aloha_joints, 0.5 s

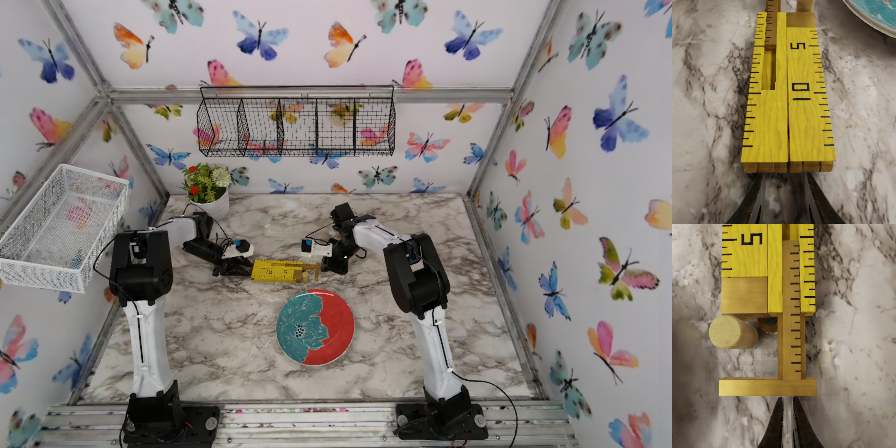R joints 25 131 97 -41 -26 -57, 408 -34 23, 1 50 -87, 100 -7 -3, 7. L joints 3 136 96 -56 47 98, 413 203 14, -5 -72 -69, -100 6 2, 31. Camera -121 -63 884, 63 -1 -77, -1 -100 0
[0.048, 2.367, 1.669, -0.985, 0.821, 1.708, 0.33, 0.439, 2.285, 1.694, -0.722, -0.448, -0.999, 0.07]

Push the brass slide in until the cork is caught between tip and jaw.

[0.041, 2.363, 1.658, -0.974, 0.826, 1.701, 0.32, 0.472, 2.313, 1.742, -0.735, -0.426, -0.967, 0.06]
